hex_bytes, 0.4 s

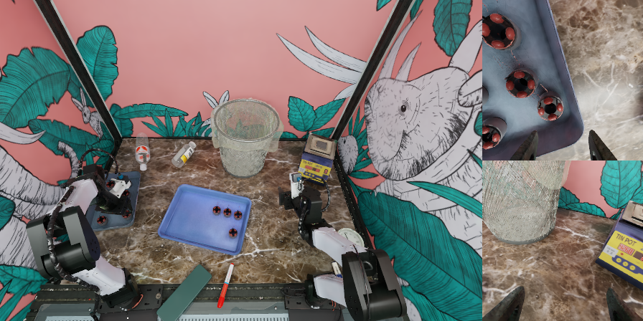R 225 766 493, -15 37 92, 98 -9 19, 80. L -425 824 407, 11 98 16, 99 -9 -13, 46. Camera 900, 3 77 63, 100 -4 0

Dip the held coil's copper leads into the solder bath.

8008008008008008001EE7D67D58A886E82A7AF7D5
